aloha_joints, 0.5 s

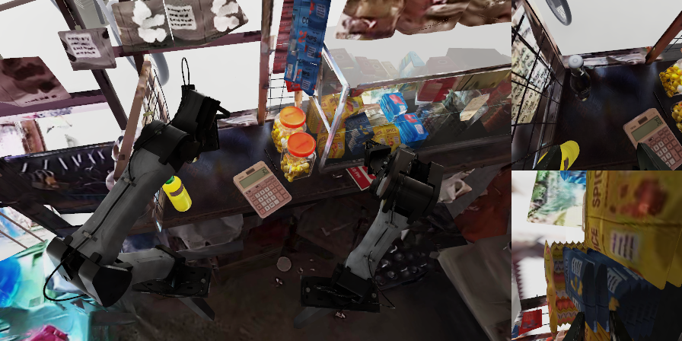R joints -24 120 46 54 -34 71, 472 -341 67, 94 19 -28, -25 -18 -95, 22. L joints -24 68 78 -62 -24 -27, 296 172 297, 68 15 -72, 20 -98 -1, 64. Camera -168 -7 919, 51 3 -86, 8 -100 1
[-0.423, 1.191, 1.360, -1.075, -0.425, -0.470, 0.70, -0.426, 2.091, 0.795, 0.944, -0.595, 1.244, 0.24]

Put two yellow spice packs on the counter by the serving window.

[-0.423, 1.191, 1.360, -1.075, -0.425, -0.470, 0.70, -0.647, 1.822, 0.736, 0.570, -0.801, 0.536, 0.87]
